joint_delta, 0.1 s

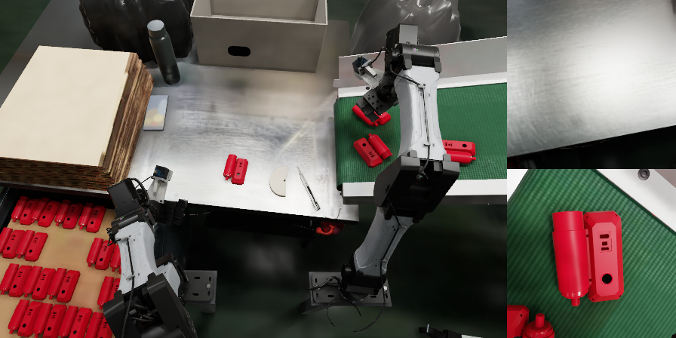R joints -7 113 121 -77 10 -43, 435 -310 248, 33 -21 -92, 50 -79 36, 88. L joints 29 54 20 -24 28 36, 228 268 68, 63 -19 -76, -27 -96 2, 91. Camera -106 30 889, 47 0 -88, 1 -100 1

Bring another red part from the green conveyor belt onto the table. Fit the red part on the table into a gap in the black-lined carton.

R502497498508493496501 L234475494586306217501
